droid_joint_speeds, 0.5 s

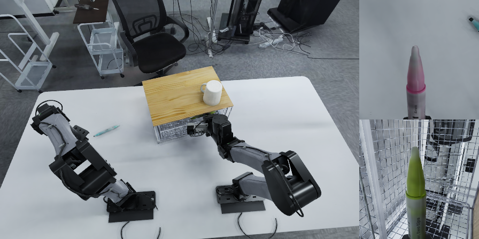R joints 22 70 19 28 9 -88, 334 -118 117, 90 19 -39, 38 10 92, 12. L joints 41 87 73 -71 1 -19, 209 417 134, 6 5 -100, 87 -49 3, 12. Camera -127 26 854, 52 -2 -85, -7 -100 -1

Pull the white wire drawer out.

[0.01, -0.16, 0.16, -0.74, -0.02, 0.06, 1.00, -0.54, -0.49, -0.20, -0.13, 0.01, 1.01, 1.00]
